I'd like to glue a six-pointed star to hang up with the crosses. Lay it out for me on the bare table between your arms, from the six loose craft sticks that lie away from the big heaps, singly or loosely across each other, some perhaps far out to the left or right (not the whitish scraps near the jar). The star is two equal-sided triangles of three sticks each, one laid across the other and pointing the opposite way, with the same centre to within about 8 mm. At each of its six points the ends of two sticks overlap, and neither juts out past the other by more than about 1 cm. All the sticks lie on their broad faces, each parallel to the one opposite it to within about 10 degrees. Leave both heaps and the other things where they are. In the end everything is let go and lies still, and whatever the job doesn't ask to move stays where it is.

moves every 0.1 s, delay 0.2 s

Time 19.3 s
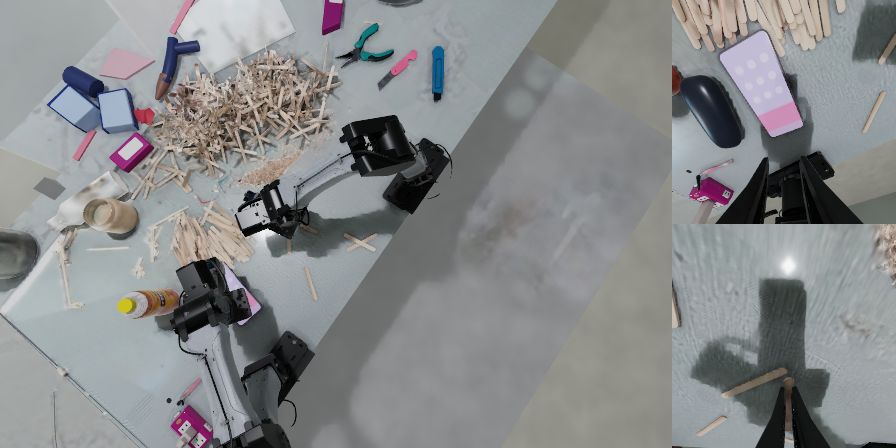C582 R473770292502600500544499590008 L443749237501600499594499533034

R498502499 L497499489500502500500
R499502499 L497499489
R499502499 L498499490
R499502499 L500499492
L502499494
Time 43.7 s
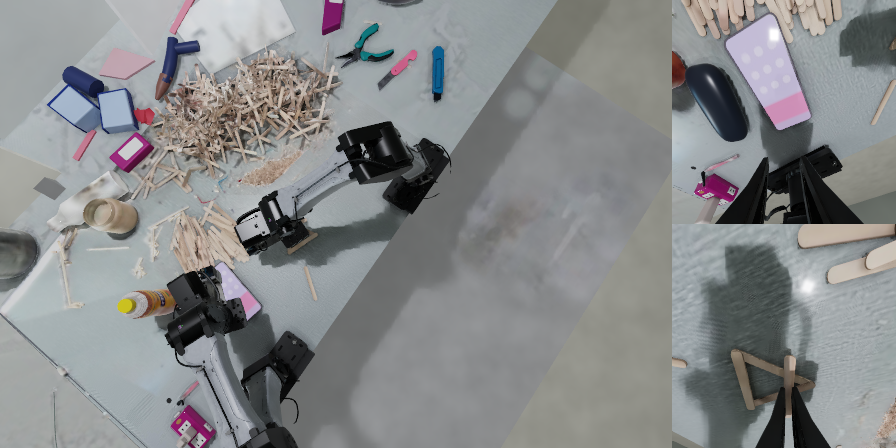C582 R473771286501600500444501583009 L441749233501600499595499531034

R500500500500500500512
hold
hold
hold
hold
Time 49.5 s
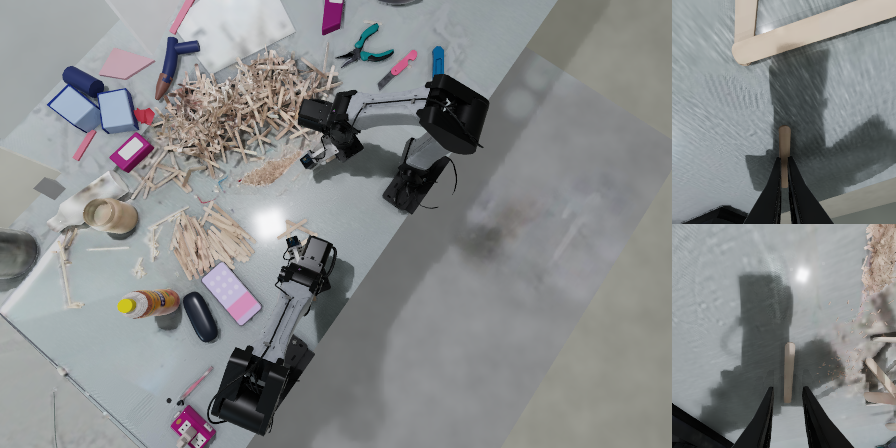C582 R505770339500600501445499584031 L484773252499600498594501533009

R499506500 L484476529500476500500
R499506500 L482485528498475500500
R499506500 L481491528497475500500
R499506500 L481494528498475500500
R499505500 L481494530499475500500
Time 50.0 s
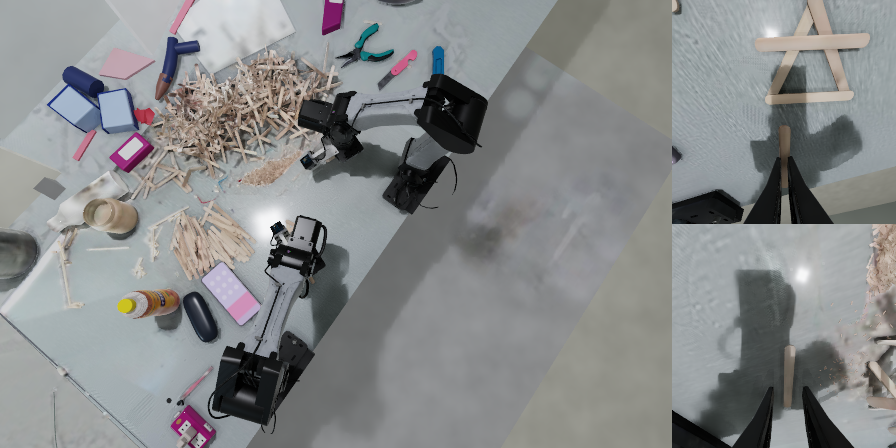C582 R505771339500600501445499584031 L481765263501600500583500555009

R499505500 L487495521499482500500
R499504500 L489498519499483500500
R500504500 L490500516499484500500
R500504500 L489502518499484500500
R500504500 L490500514500487500500
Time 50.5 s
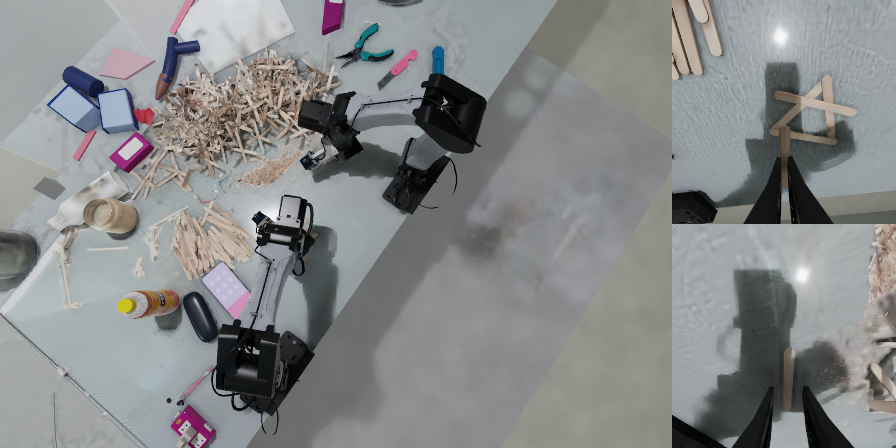C582 R505771339500600501445499584031 L475765273500600499567501575009

R500504500 L494502509500487500500
R499503500 L496504506500487500500
L497506506501486500500
L497505506501488500500
R500501500 L497506504501490500500
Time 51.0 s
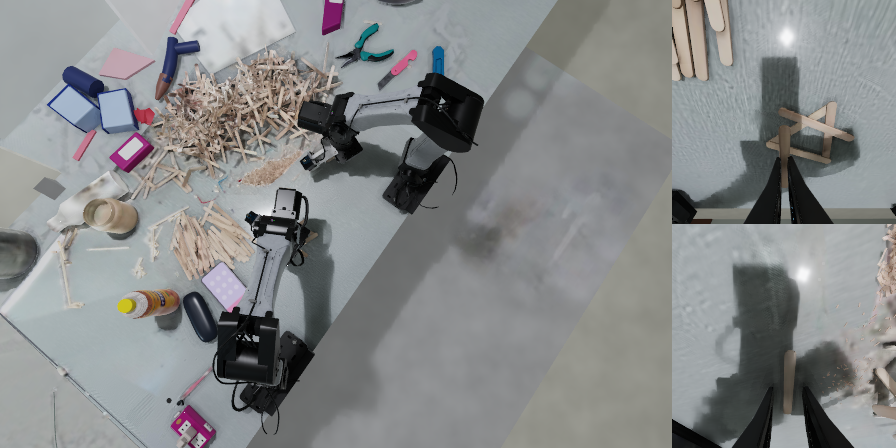C582 R505773339500600500445500584031 L473767276500600497554502584009

L497508502500491500500
L497508500500493500500
R500501500 L497508500499495500500
R500502500 L497506500499497500500
L497504500
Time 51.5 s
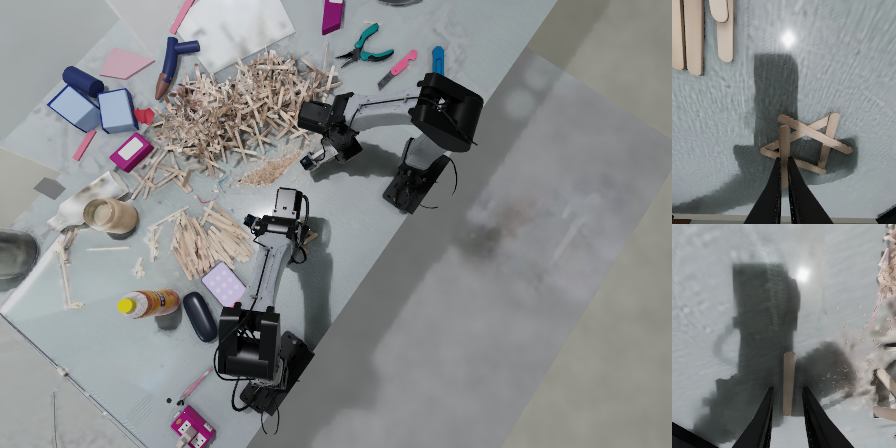C582 R505773339500600500445500584031 L473770277500600499545501589009

L497503500
L497502500
L497502499
L497501499
L497501499
L498501499
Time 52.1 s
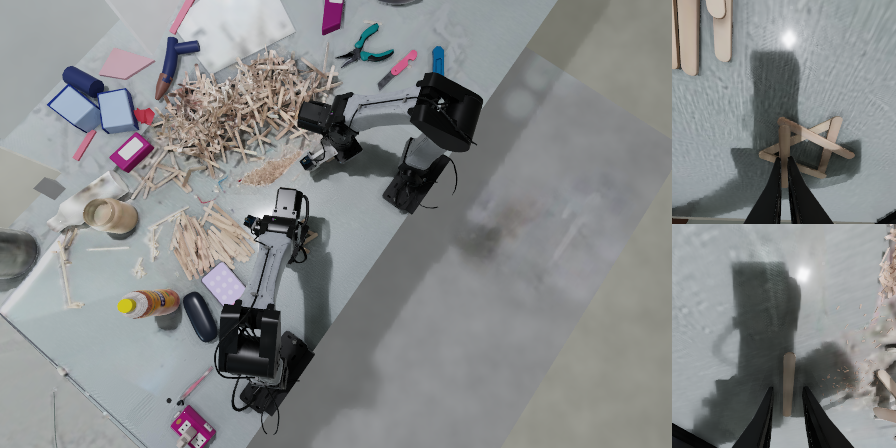C582 R505773339500600500445500584031 L473771277500600499544501590009

hold
hold
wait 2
R500500500500501499485 L500500499500500500518
R500500500500501500485 L500499499500500500518
R500500500500500500482 L500500499500500500512
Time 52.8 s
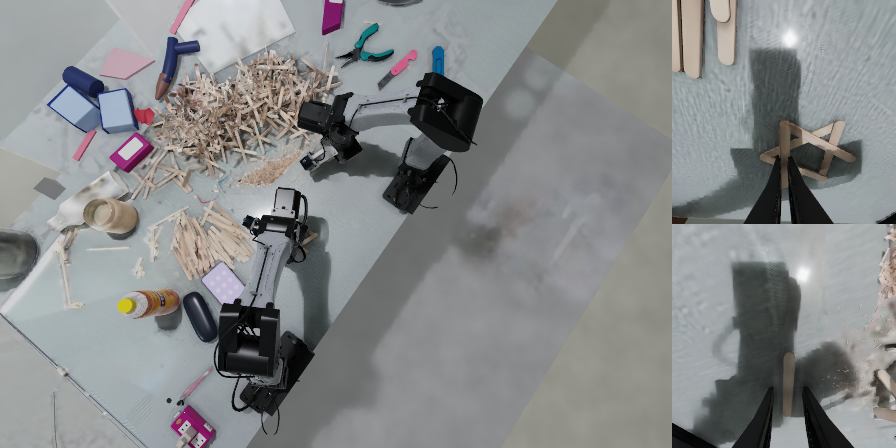C582 R505773339500600500445500584028 L473771277500600498543502590011

R499499501500500500490
R499493501 L500494499
R499487501 L500487500
R497478493500494500500 L492478500500500500508
R493470486500487500500 L485468502501500500508
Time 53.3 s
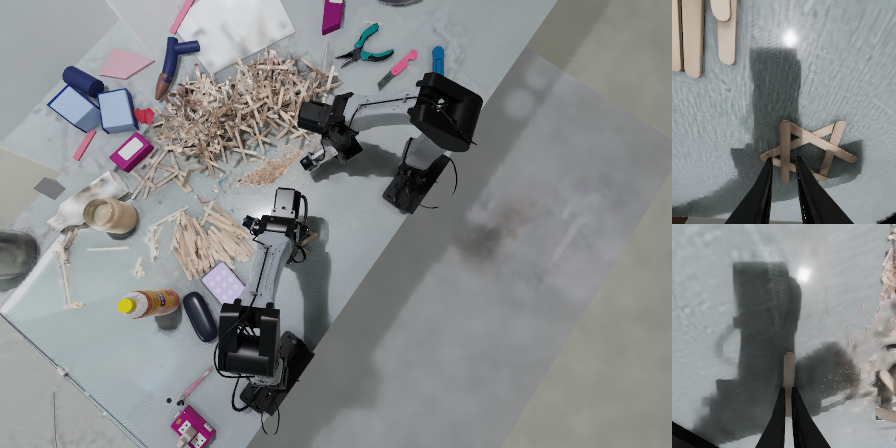C582 R505773339501600500445501584009 L473771276500600497543502590026

R489469474500482501500 L475463504503500500505
R487472465500480500500 L469461503504502500500
R491478463500483499500 L468464501503504500500
R490482462500485499500 L467469500502505500500
R489485461500486499500 L465472500502505500500
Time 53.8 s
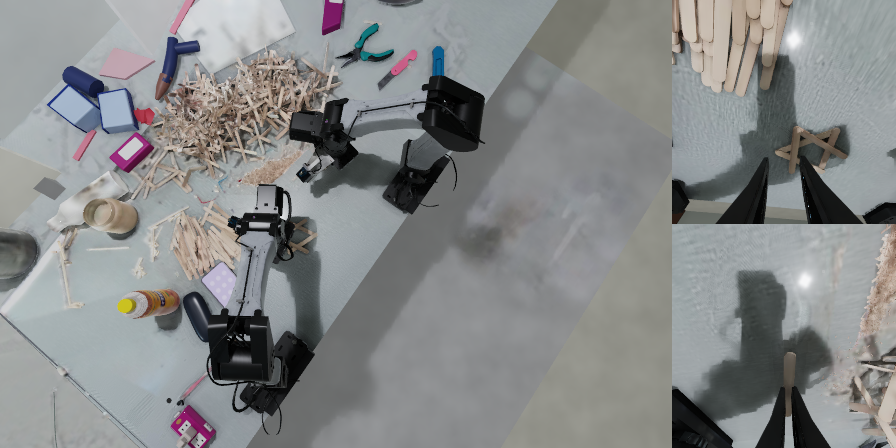C582 R501765331500600500431500572009 L464764276501600496539503592034

R488488462500487499500 L466473500503505500500
R487490462500487499500 L465474501503506500500
R486491461500487499500 L464473502504506501500
R486492462500487499500 L465475502504506501500
R486493461500487500500 L464478502503506501500
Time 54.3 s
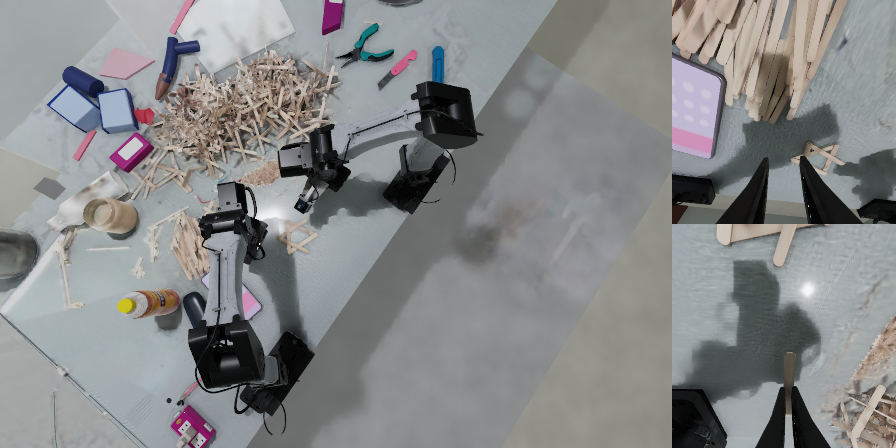C582 R495762315500600500416500554009 L449758275502600495538504592034

R486494461500487500500 L463480501503506501500
R486494461500487500500 L463483502502506501500
R485496461500486500500 L466488501501506501500
R485498460500485500500 L469493501500506500500
R486499461500485500500 L473494501500506500500
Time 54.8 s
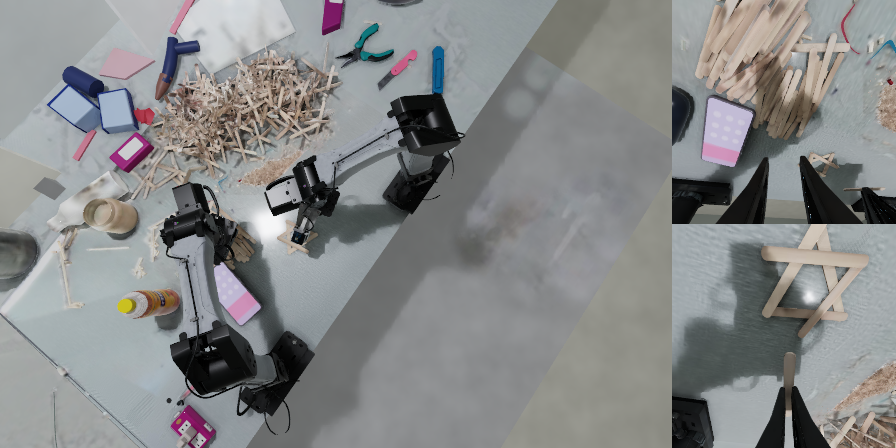C582 R489762299501600500407500536009 L434752275502600499538501593034

R488501465500484500500 L482494502501506501500
R490501472500484500500 L491494503501506501500
R491501477500485500500 L498495504501505501500
R492500481500488500500 L499495504501504501500
R494502487500486501500 L499495505501504501500
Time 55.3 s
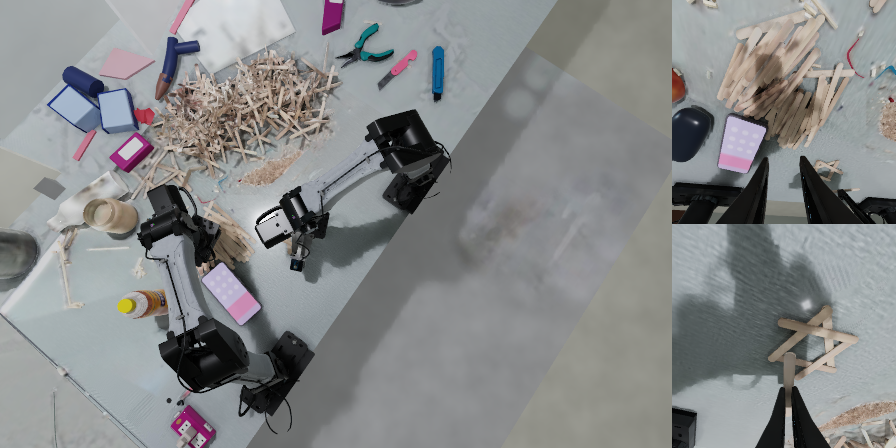C582 R484764286501600501402501518009 L426751274502600498540501592034

R497504492500485501500 L498495505502503501500
R498505496500485501500 L498495505502503501500
R498505497500488501500 L499498503
R500507497500489500500 L500498502
R502509498500491500500
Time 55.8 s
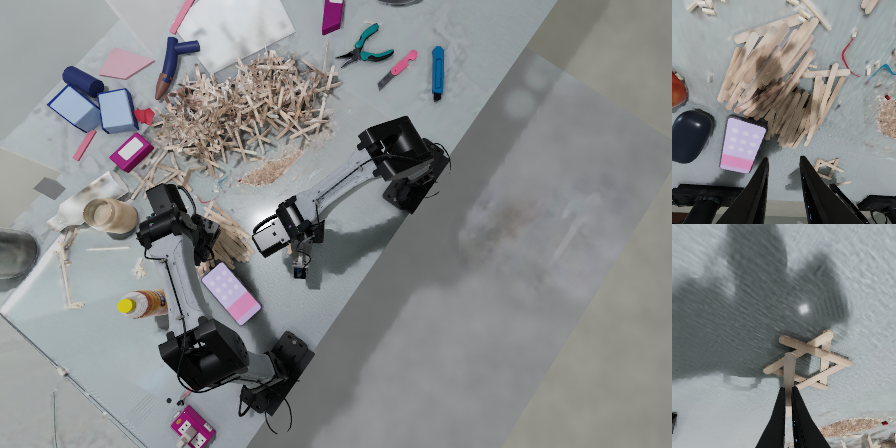C582 R482766283501600501400501504009 L426750275502600498542501591034

R502509498500492499500
R502507498500495499500
R501506498500496500500
R501504498
R502502498
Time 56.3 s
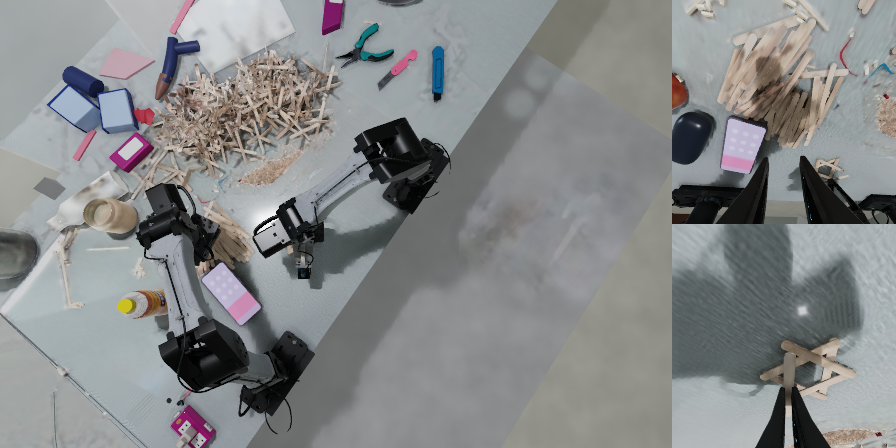C582 R482769283500600501400501496009 L426750275502600499543500590034

R502501498
R502501498
R502501498
R503501499
R502501499
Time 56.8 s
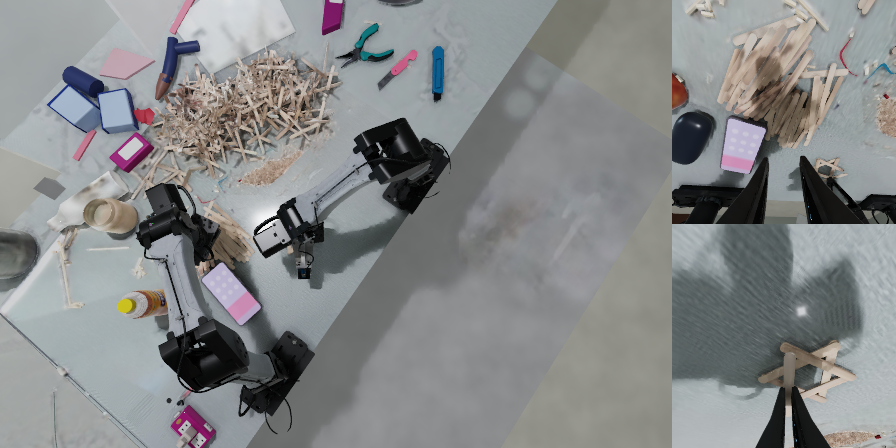C582 R482769283500600501400500495009 L426750275502600499543500590034

R502500500
hold
hold
R501500501500500499518
R501500501500500499518
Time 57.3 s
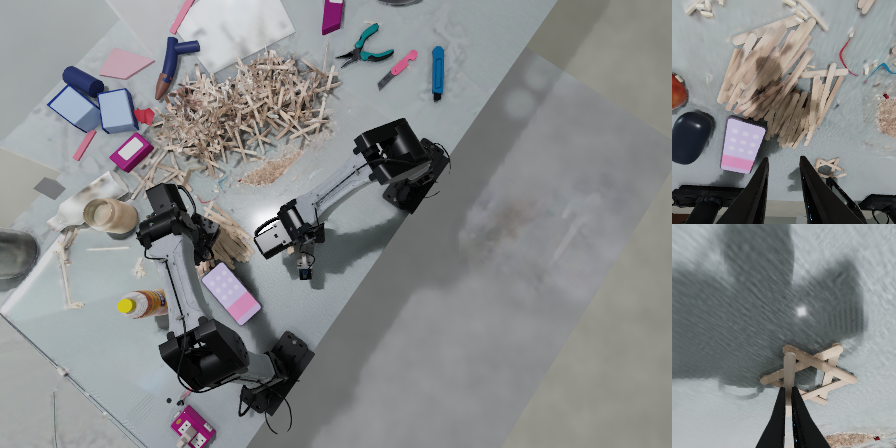C582 R483769282500600501400500494008 L426750275502600499543500590034

R501500500500500499512
hold
hold
hold
R500492500
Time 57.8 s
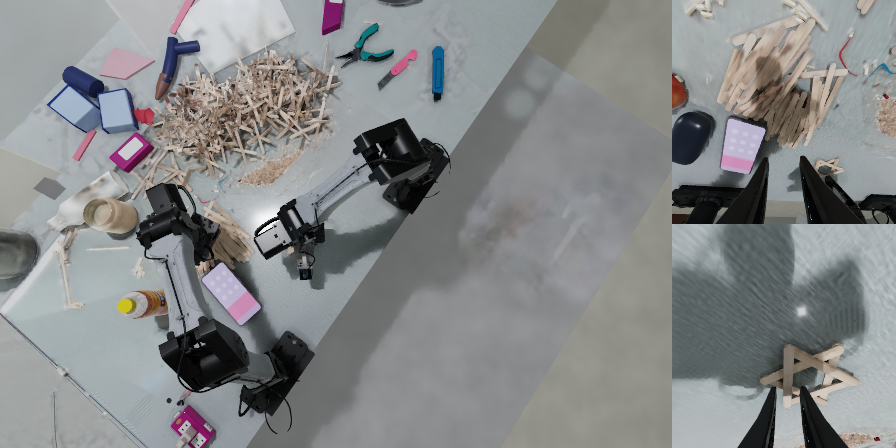C582 R483770282500600501400500494026 L426750275502600499543500590034

R500486500
R499470499500500501524
R497456498499500502524
R496447498498500502523
R498443499498500502511
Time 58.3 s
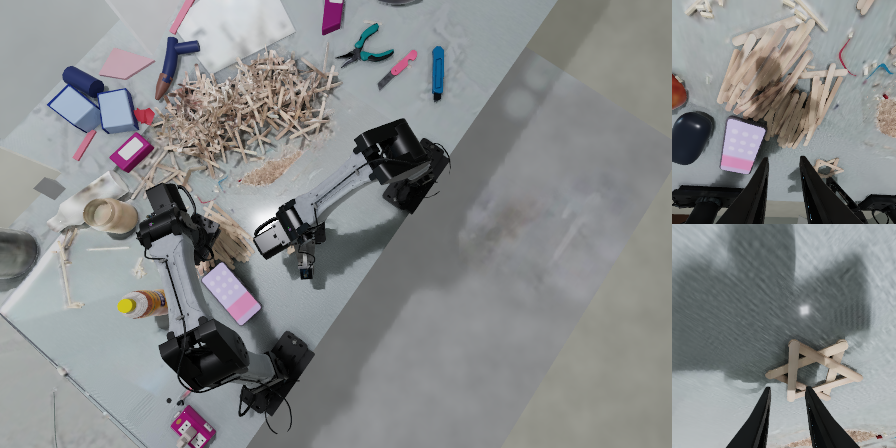C582 R483767283503600502400503494043 L426750275502600499543500590034

R502452501499500501506
R505462503
R506476503
R504483502
R501487501
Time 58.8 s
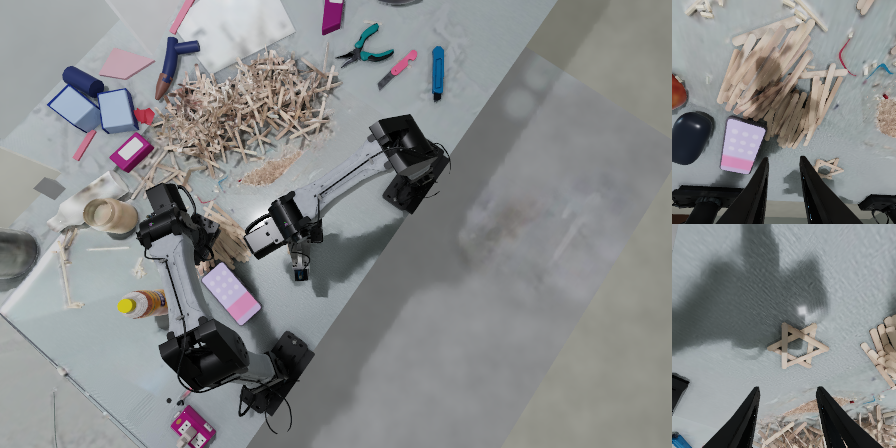C582 R482752282502600502400502494059 L426750275502600499543500590034

R499487499498501503500
R497487498498501504500
R497488498498501504500
R497491498498501503500
R499497499
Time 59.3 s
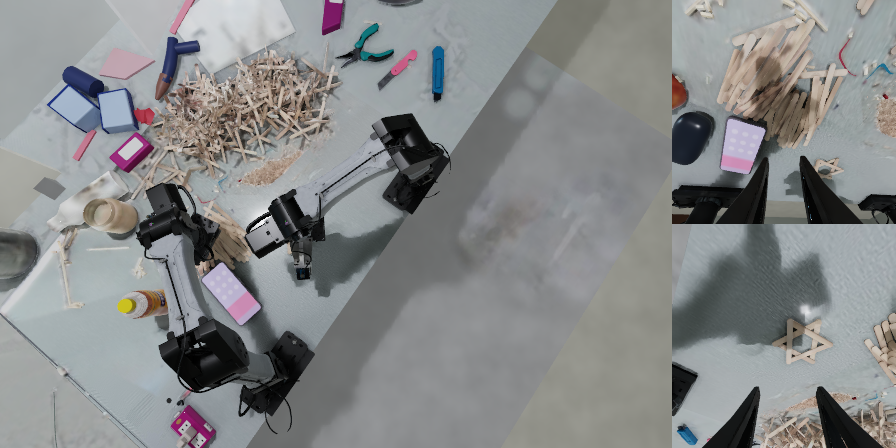C582 R483750283503600502400503494059 L426750275502600499543500590034

hold
hold
hold
hold
hold
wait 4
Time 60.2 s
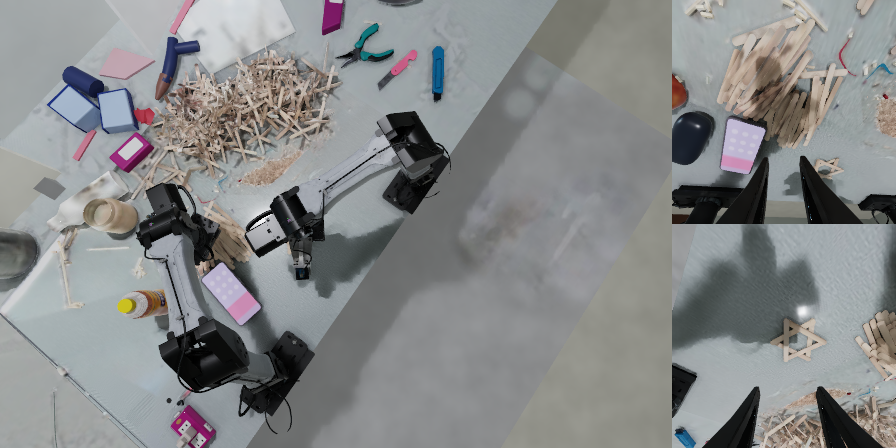C582 R482748282500600501400501494059 L426750275502600499543500590034

hold
hold
hold
hold
hold
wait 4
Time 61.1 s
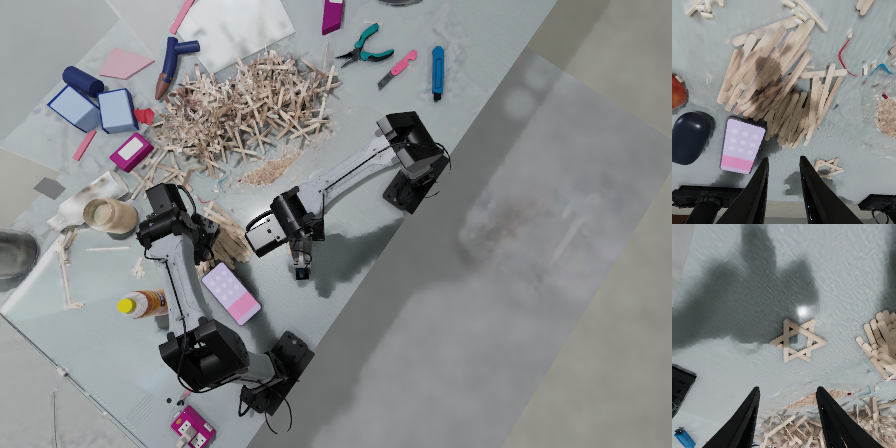C582 R482748282500600501400501494059 L426750275502600499543500590034

hold
hold
hold
hold
hold
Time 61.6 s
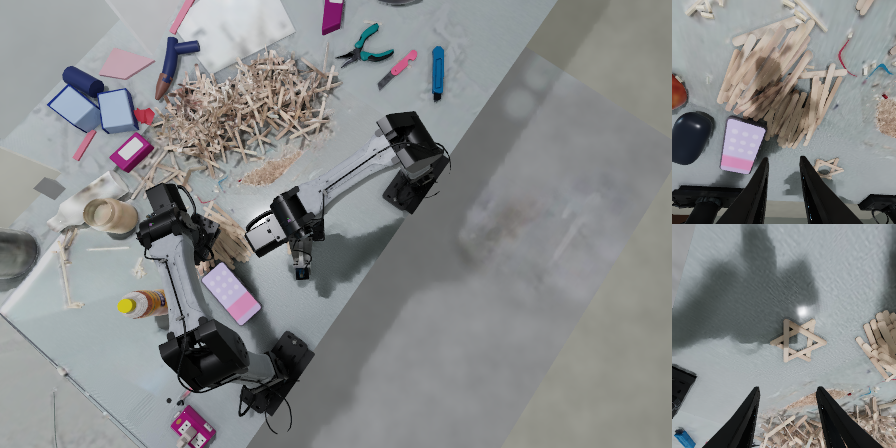C582 R482748282501600501400501494059 L426750275502600499543500590034

done
